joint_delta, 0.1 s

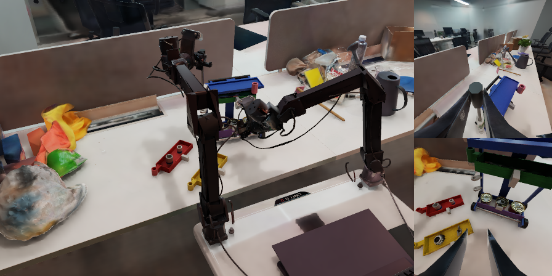R joints 68 103 77 -21 43 37, 287 73 160, 80 20 -57, 23 -97 -2, 33. L joints -4 98 96 -13 52 14, 476 139 370, 53 -83 -17, -84 -54 0, 20. Camera -663 619 930, 73 -32 -60, -40 -92 0

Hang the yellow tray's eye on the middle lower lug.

R525496432612484453501 L500500500500500500485
